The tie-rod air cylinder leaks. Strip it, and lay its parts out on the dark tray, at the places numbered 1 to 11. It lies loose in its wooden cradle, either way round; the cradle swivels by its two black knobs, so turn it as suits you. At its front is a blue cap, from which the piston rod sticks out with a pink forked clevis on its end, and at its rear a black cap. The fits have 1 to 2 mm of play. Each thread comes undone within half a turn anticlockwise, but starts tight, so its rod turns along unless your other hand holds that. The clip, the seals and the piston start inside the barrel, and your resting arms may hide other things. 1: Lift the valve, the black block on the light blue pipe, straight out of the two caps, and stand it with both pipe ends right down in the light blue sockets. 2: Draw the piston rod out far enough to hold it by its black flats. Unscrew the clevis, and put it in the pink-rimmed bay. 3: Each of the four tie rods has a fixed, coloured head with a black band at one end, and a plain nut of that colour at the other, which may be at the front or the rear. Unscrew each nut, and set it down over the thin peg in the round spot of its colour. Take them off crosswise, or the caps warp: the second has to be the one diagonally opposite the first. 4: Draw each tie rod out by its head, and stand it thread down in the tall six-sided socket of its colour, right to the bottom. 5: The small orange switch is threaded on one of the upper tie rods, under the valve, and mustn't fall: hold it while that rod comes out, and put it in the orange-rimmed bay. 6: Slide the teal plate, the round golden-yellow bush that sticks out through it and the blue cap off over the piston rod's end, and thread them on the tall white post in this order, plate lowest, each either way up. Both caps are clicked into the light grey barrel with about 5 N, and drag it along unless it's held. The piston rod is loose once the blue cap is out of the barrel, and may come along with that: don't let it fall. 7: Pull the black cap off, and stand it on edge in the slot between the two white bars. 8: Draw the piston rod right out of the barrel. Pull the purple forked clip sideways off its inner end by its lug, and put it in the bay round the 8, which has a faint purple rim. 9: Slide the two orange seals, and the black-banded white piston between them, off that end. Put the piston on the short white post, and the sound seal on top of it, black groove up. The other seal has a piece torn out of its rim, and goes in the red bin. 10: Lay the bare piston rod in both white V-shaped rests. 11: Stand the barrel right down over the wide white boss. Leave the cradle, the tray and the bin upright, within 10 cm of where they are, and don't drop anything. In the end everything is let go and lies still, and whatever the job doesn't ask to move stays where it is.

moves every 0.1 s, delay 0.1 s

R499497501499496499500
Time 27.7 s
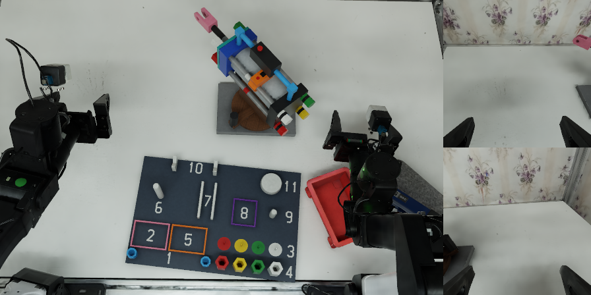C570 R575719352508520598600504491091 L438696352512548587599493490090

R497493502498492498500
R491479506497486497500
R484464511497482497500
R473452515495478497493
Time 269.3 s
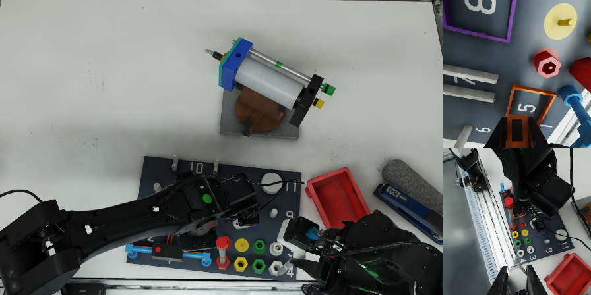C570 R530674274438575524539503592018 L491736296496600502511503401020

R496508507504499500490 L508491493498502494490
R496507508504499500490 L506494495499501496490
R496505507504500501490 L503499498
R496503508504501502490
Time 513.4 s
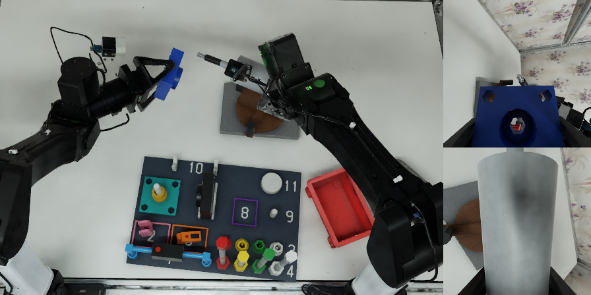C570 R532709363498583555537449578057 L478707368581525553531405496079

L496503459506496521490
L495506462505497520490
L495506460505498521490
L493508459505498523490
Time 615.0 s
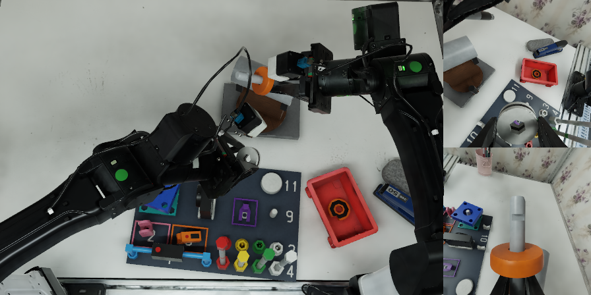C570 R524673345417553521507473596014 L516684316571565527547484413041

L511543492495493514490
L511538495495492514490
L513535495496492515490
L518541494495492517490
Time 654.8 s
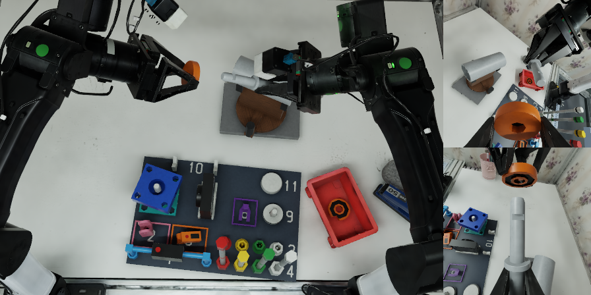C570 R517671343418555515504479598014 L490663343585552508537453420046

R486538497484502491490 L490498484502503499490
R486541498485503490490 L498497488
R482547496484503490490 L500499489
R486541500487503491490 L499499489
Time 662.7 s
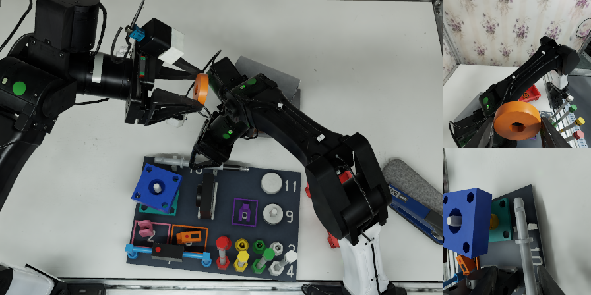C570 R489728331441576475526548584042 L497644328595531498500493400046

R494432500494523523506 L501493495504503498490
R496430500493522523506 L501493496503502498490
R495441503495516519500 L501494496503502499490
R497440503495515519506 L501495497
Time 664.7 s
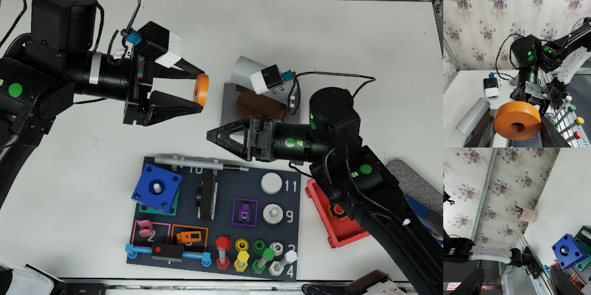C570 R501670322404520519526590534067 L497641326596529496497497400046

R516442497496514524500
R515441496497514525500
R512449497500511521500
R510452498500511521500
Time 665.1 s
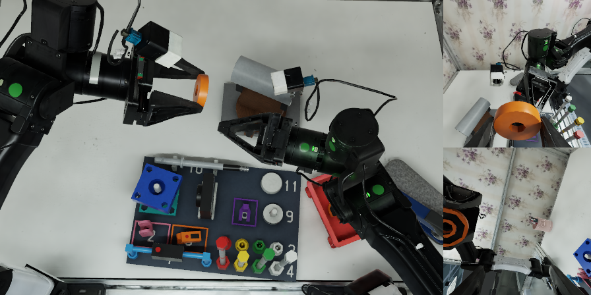C570 R504661321405505530513596525067 L497641326596529496497497400046

R508455498501510520500
R508458497501510520500
R509461497503508516500
R508462498504509517500
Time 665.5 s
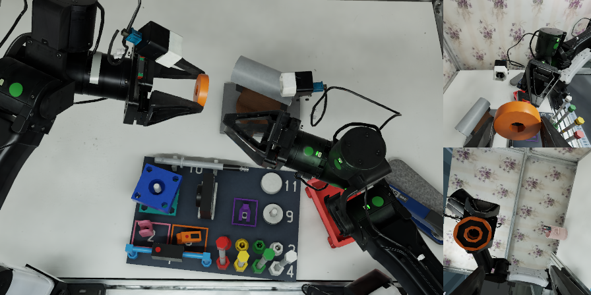C570 R505656321407495537502598519067 L497641326596529496497497400046

R507463498504509518500
R505465497504509519500
R507465497504509518500
R507463499505510519500
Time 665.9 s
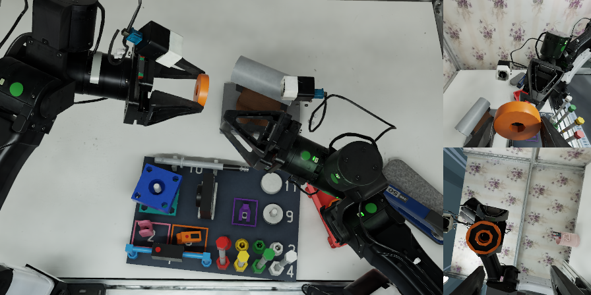C570 R504654321410488543494598517067 L497641326596529496497497400046

R506463500505510520500
R507466500505509517500
R509470501505507514500
R511473500505505510500
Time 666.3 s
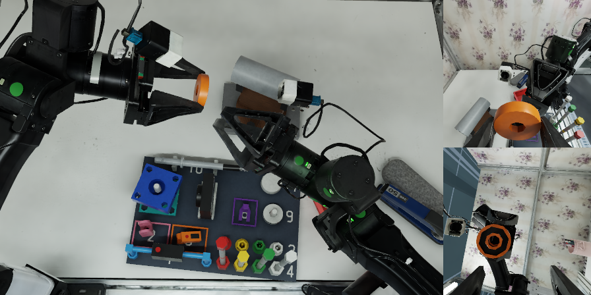C570 R503650321416477549484597517067 L497641326596529496497497400046

R510475498506503508500
R508478497505502507500
R508479497505502507500
R507481496505501506500
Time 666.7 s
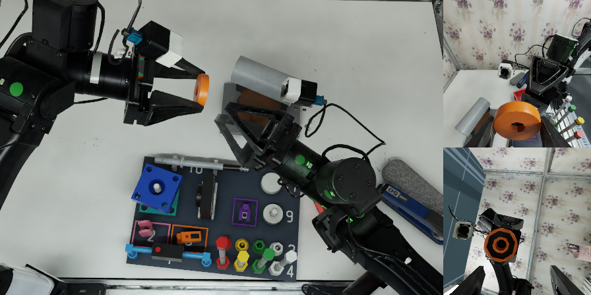C570 R504648322418474551481596519067 L497641326596529496497497400046

R506485496504501504500
R504490497503500502500
R502494498
R500498500
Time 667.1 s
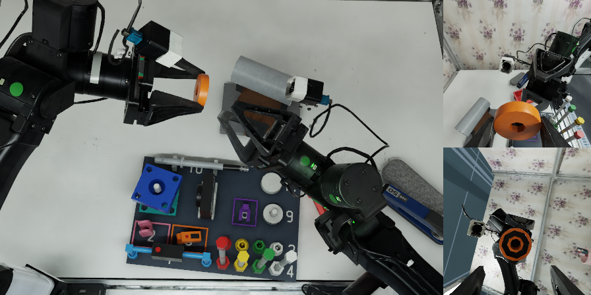C570 R505644320420468551477595523067 L497641326596529496497497400046

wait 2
R496498503
R493497507500500500500
R491496509
R490497510
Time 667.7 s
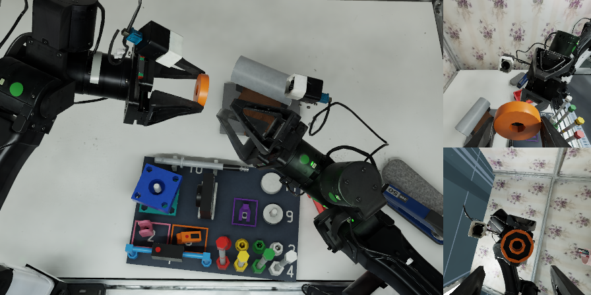C570 R505644321420468551477594523068 L497641326596529496497497400046

R493498508
R494498506
R494498505
R493498505
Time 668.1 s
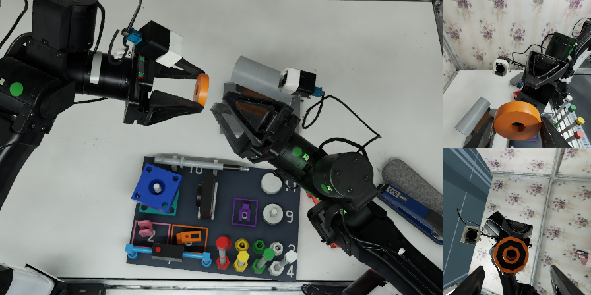C570 R503645324420469551477595522068 L497641326596529496497497400046

R493496504
R492495503
R492493503
R492493504
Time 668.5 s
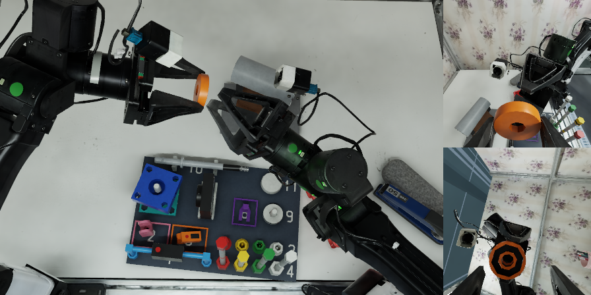C570 R501645326420469551477595522068 L497641326596529496497497400046

R492494504
R492494504
R493494502
R494492502
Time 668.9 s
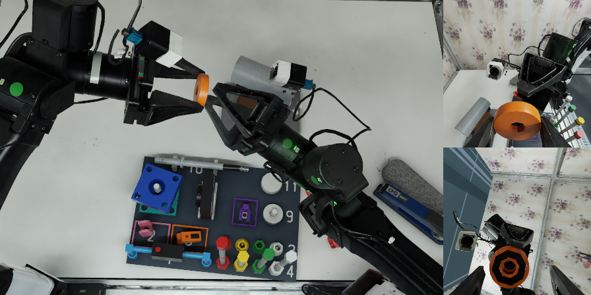C570 R499643327420468551476595522068 L497641326596529496497497400046

R494492501
R493493502
R493499502
R494503503
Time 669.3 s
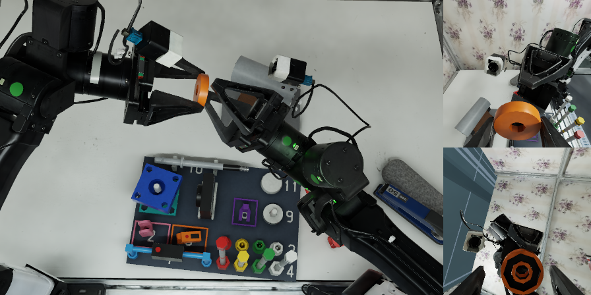C570 R499639326421465550474594524068 L497641326596529496497497400046

R495506503
R495506503
R495505503
R495505503
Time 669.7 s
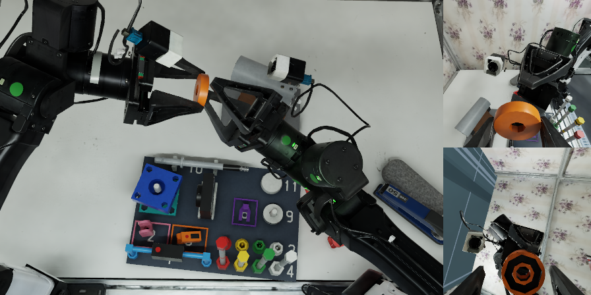C570 R499639326421466550475594524068 L497641326596529496497497400046

R496504502
R498503501
hold
hold
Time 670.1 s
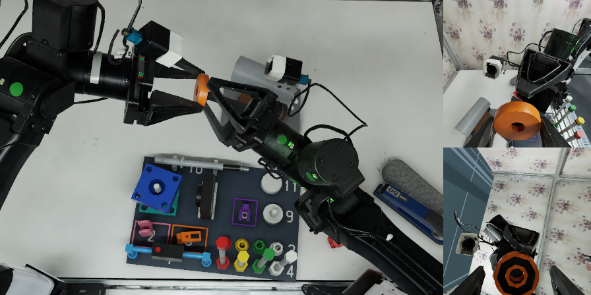C570 R497641327420468551477595523068 L497641326596529496497497400046

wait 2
R498499499
R497498499
R497499499
hold
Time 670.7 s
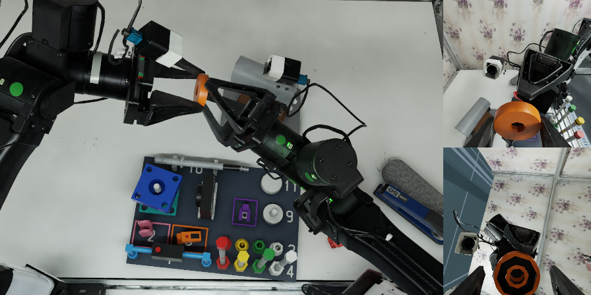C570 R497640327420468551477594523068 L497641326596529496497497400046

hold
hold
R500501501500501500460
R500501500500500500460
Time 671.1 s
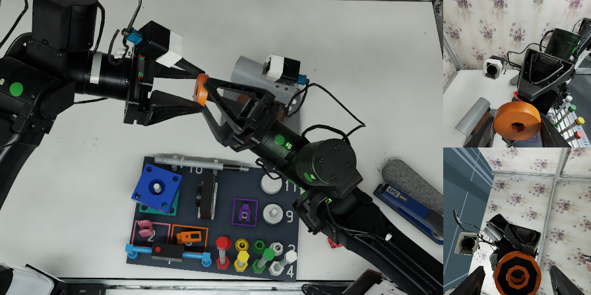C570 R497640327420468551477594523059 L497641326596529496497497400046

R500500500500500500460
R500500500500500501460
R500500500500500501460
R500500500500500501460
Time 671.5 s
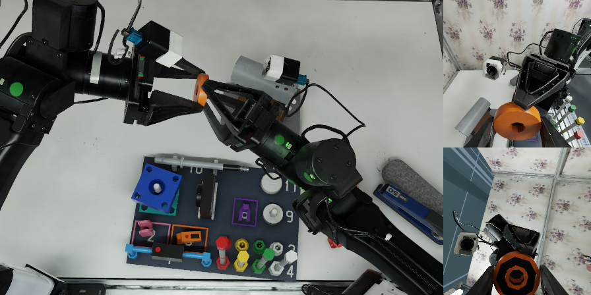C570 R497640327420468551477594523046 L497641326596529496497497400046

hold
hold
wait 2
L500500499499500500520
L500500499499500500520
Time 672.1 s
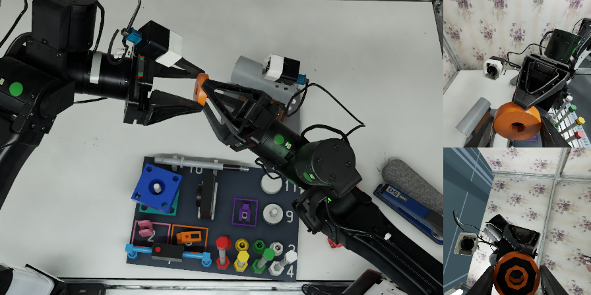C570 R497640327420468551477594523046 L497641326596529496497497400046

L500500499500500500518
hold
R501502500
R500503500
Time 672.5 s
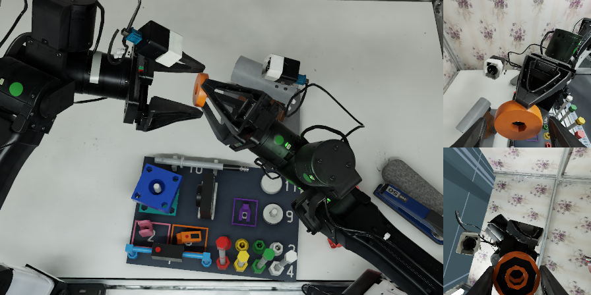C570 R496640327421467551476594524046 L497641326596529496497497400064

R500503500 L493498499
R500502500 L487497500
L481495499
L478492498
L480493496
L485496494498503499500
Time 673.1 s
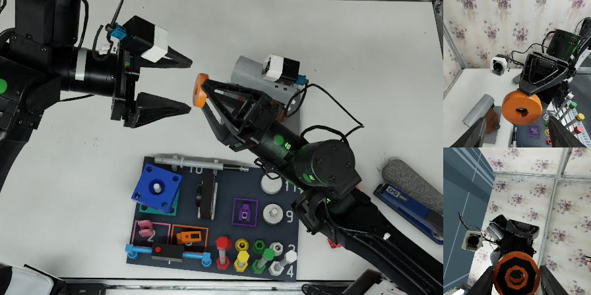C570 R496640327421467551476594524046 L492639327596529499500499400064

L488500494497503499500
L490501495497503499500
L490499496498503499500
L490497497498503499500
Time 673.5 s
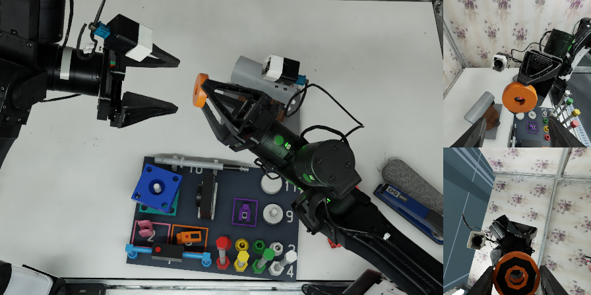C570 R496640327421467551476594524046 L488639327596530499499498400064

L490498497498503499500
L492500496498503499500
L495501495498503499500
L498501496498503499500
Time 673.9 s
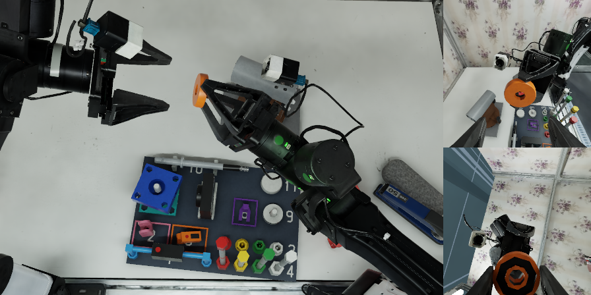C570 R496640327421467551476594523046 L486638327595530499499499400064

L499499497498502499500
L499499497498502498500
L499500497498502498500
L499500498
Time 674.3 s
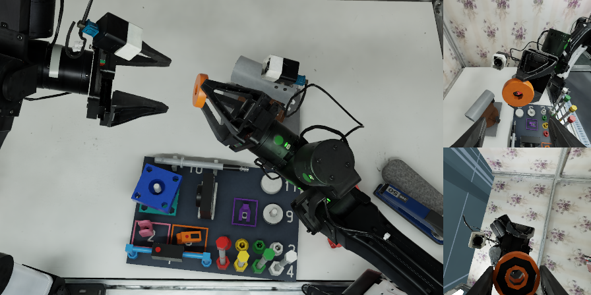C570 R496640327421467552476594523046 L485638327595530498498498400064

hold
hold
hold
L500502501
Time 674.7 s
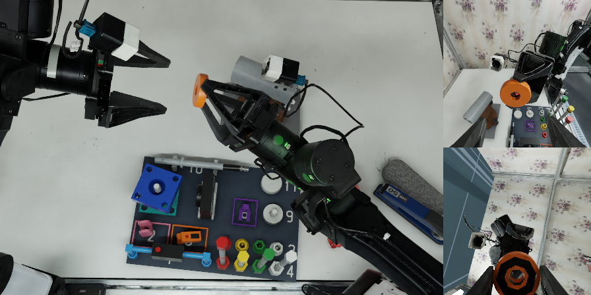C570 R496640327421467552476594523046 L485637326596528496497498400064

L500502501
L500502501
hold
hold
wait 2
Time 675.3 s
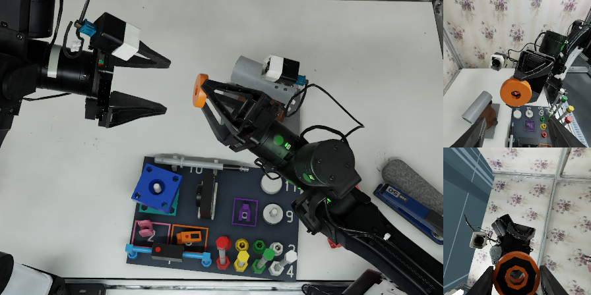C570 R496640327421467551476594523046 L485638326596528496496497400065

hold
R501502500501499495490
R502503500503499490490
R504510498505497482490
R505513496507496478490
R506520492508494474490
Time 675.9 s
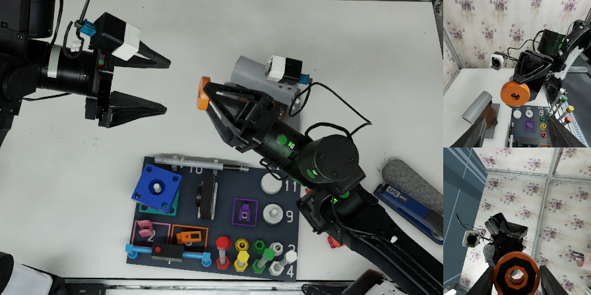C570 R498643327418475551485596523046 L485638326596528496496497400065

R506528489509493473490
R508538488509492472490
R510544488508492472490
R507534490506494478490
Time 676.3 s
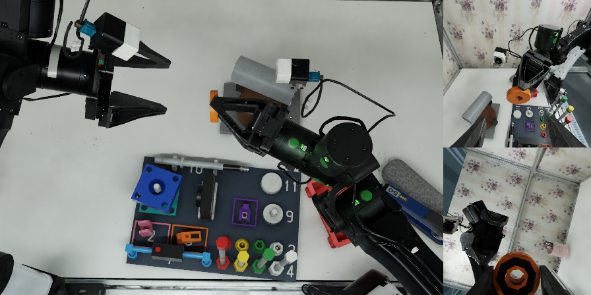C570 R501649325412491547505596528046 L485638326596528496496497400065

R508537489506494479490
R510541488506494479490
R511538490505494481490
R512543490505494480490
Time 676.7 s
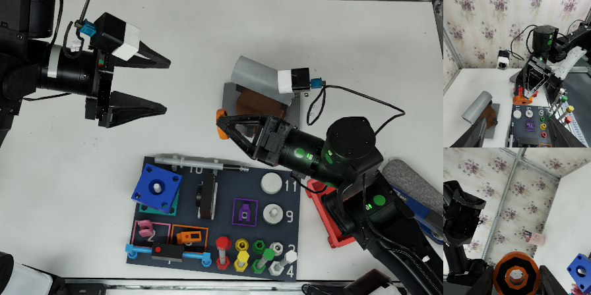C570 R505660322410510543525591533046 L485638326596528496496497400065

R513546489505494480490
R513544489505494481490
R515545489505495480490
R515544489506494480490
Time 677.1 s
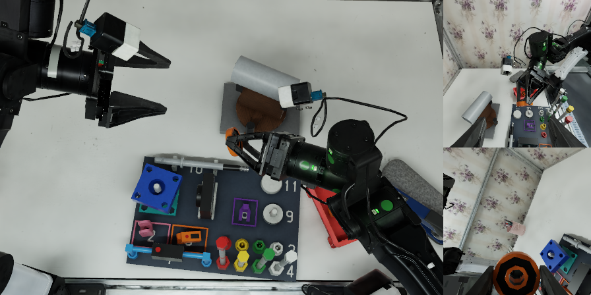C570 R509672319412525540540584537046 L485638326596528496496497400065

R515543489505495481490
R516546489505495480490
R517547489505495479490
R517543491506495480490
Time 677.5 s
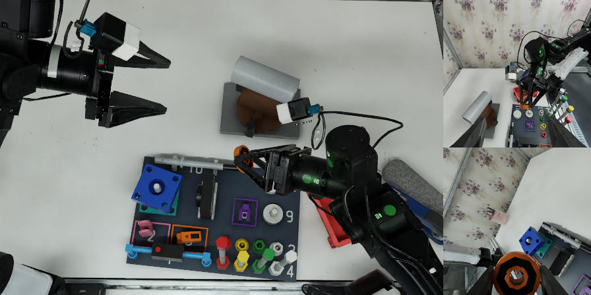C570 R513684316416539537553574541046 L485638326596528496496497400065

R518544491506495479490
R519545490506495478490
R517540491505495480490
R518542491505495479490
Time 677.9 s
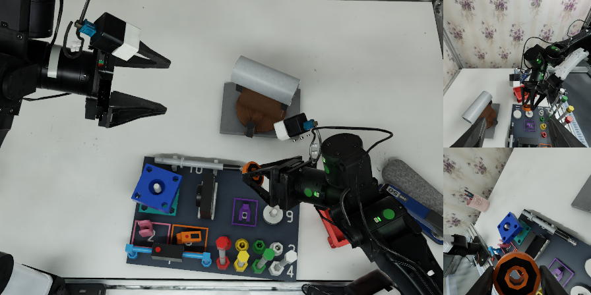C570 R518696313423553536564561546046 L485638326596528496497497400065

R519543491506495478490
R517538492505496481490
R517539491506495479490
R518539492507495477490
